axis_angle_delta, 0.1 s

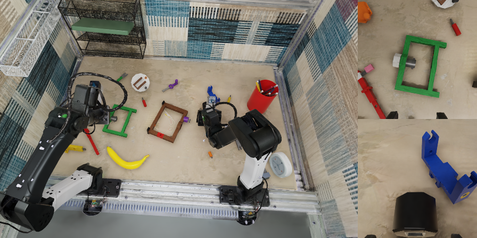R 385 -153 41, 88 5 -47, 4 -100 -1, 62. L 236 272 222, 61 0 -79, 1 -100 1, 32. Camera -184 -28 946, 49 1 -87, 6 -100 2

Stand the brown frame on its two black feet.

right position: -0.2 -0.2 0.0; rotation: -0.69 0.56 -0.46 0.4; gripper: 6.3
left position: 0.0 0.0 0.0; gripper: 3.3
